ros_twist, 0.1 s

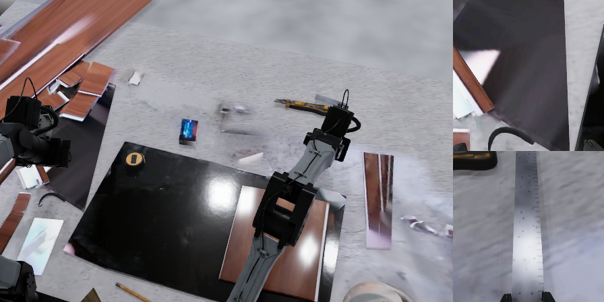R 651 -362 46, 67 -5 -74, -11 -99 -3, 22. L 327 312 139, 44 13 -89, 25 -97 -1, 82. Camera -194 -309 1035, 59 18 -79, 29 -96 0

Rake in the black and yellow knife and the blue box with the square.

right_twist: {linear: {x: 0.000, y: 0.001, z: -0.004}, angular: {x: 0.00, y: 0.00, z: 0.00}}
right_gripper: {position: 0.000}
left_twist: {linear: {x: 0.000, y: 0.000, z: 0.000}, angular: {x: 0.00, y: 0.00, z: 0.00}}
left_gripper: {position: 0.082}
